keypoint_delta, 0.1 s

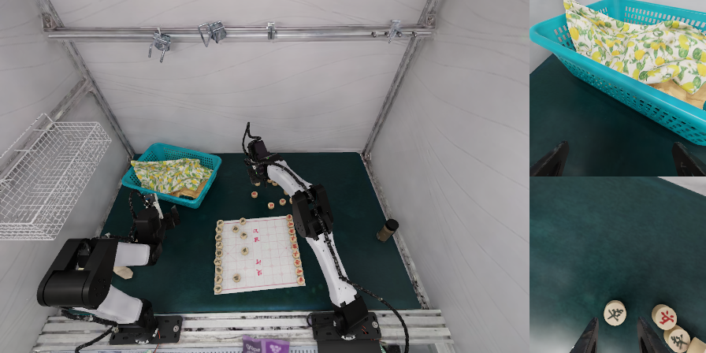R -30 817 689, -20 84 50, 92 -2 39, 35. L -391 793 496, -23 42 88, 97 -1 26, 93. Camera 872, 0 77 64, 100 0 0

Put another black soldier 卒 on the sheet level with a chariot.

R500509502499497501490499499 L500500500500500500500499500
